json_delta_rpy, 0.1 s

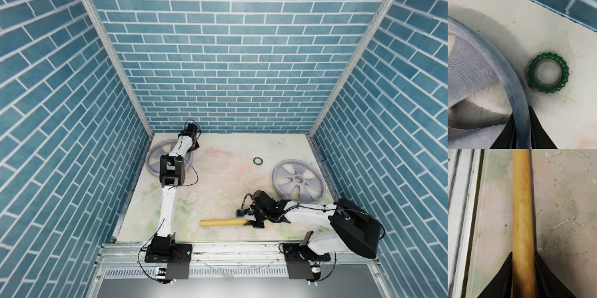R 133 -46 16, -2 57 -82, 100 4 0, 29. L 596 284 18, 41 20 -89, 47 -88 2, 17. Camera -109 75 879, 63 -2 -77, -1 -100 1

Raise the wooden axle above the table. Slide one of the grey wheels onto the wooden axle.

{"right": {"position": {"x": 7.6, "y": -2.6, "z": 12.4}, "rotation": {"roll": 0.2, "pitch": -1.5, "yaw": 0.0}, "grip": 0.00}, "left": {"position": {"x": -3.8, "y": -3.4, "z": 9.6}, "rotation": {"roll": -1.9, "pitch": -0.2, "yaw": 0.2}, "grip": 0.00}}
